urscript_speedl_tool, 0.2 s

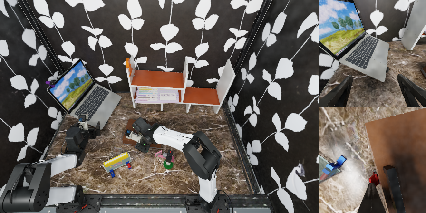R -94 825 405, -34 92 18, 38 -4 93, 0. L -384 749 504, -7 26 96, 99 11 4, 96. Camera 882, 1 76 65, 100 -2 0

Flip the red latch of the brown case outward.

speedl(in_tool([0.000, 0.000, 0.000, 0.00, 0.00, 0.00]), a=5) # right
rq_move(255) # right
speedl(in_tool([0.000, 0.000, 0.000, 0.00, 0.00, 0.00]), a=5) # left
rq_move(0) # left
